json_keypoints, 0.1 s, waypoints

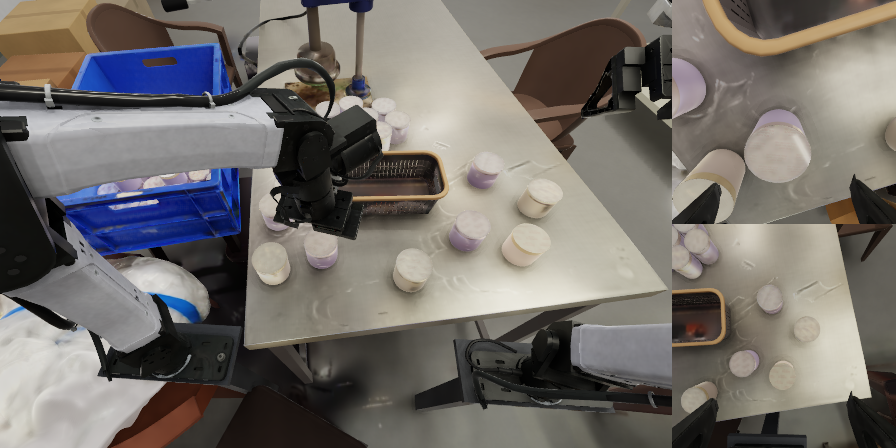R 274 -344 313, 47 1 -88, 0 -100 -1, 92. L 209 55 108, 14 -4 -99, -20 -98 1, 91. Camera -80 -1 562, 55 6 -83, 6 -100 -3
{"right": {"points": [218.0, -345.4, 418.6, 274.1, -287.7, 313.5, 274.7, -399.5, 311.9]}, "left": {"points": [192.3, 59.8, 226.7, 198.1, 0.7, 108.5, 220.8, 109.6, 107.6]}}

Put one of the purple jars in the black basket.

{"left": {"points": [190.4, 64.2, 209.5, 192.2, 9.6, 88.9, 216.1, 118.8, 91.6]}}
